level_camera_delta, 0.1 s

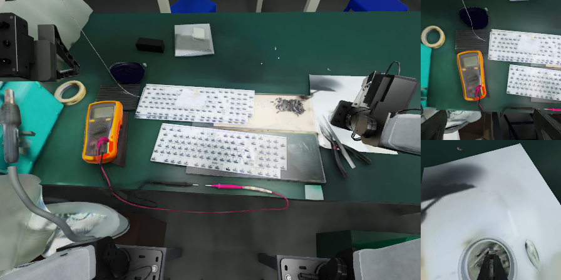R 373 489 331, 30 70 65, 91 -1 -42, 6. L -262 209 237, 2 86 51, 100 0 -3, 92. Camera 530, -4 89 46, 100 4 0

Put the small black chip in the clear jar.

R501500498500498501494 L500500500
